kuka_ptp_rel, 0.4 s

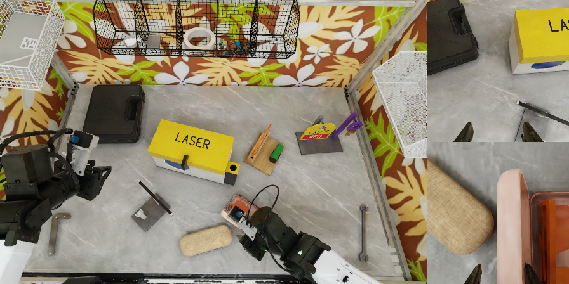R joints 46 66 26 -19 -6 -6, 170 -101 51, 28 45 -84, 82 -58 -3, 40. L joints 4 61 60 -48 16 17, 295 277 239, 65 -24 -72, -34 -94 1, 45. Camera 66 -2 834, 46 -1 -89, 1 -100 1

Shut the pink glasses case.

R: PTP_REL {A1 0.10, A2 0.00, A3 0.00, A4 0.01, A5 0.05, A6 0.08}
R: GRIP(29.2)
L: GRIP(43.4)
